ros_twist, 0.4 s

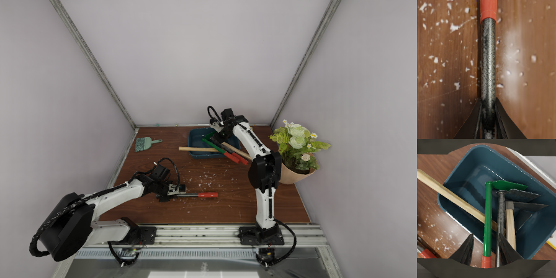R 473 -113 164, 31 34 -89, 67 -74 -6, 43. L 184 130 22, 2 -44 -90, -100 -2 -1, 22. Camera -52 -63 798, 64 1 -77, 0 -100 -1

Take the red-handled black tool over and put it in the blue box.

right_twist: {linear: {x: -0.084, y: 0.011, z: 0.102}, angular: {x: 0.07, y: -0.09, z: 0.26}}
right_gripper: {position: 0.044}
left_twist: {linear: {x: 0.003, y: -0.002, z: 0.046}, angular: {x: 0.00, y: 0.00, z: 0.00}}
left_gripper: {position: 0.000}
